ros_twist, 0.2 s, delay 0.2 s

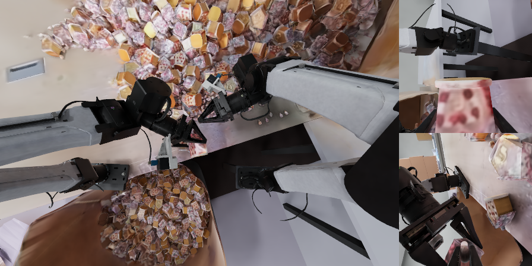R 187 -64 139, -38 86 -34, 5 -34 -94, 11. L 116 -52 129, -33 -82 -46, -12 52 -85, 56. Camera 69 -57 528, 19 0 -98, 3 -100 1

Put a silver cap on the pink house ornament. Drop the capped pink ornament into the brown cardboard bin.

right_twist: {linear: {x: -0.008, y: 0.028, z: -0.008}, angular: {x: -0.01, y: 0.05, z: -0.02}}
right_gripper: {position: 0.000}
left_twist: {linear: {x: 0.000, y: 0.000, z: 0.000}, angular: {x: 0.00, y: 0.00, z: 0.00}}
left_gripper: {position: 0.047}
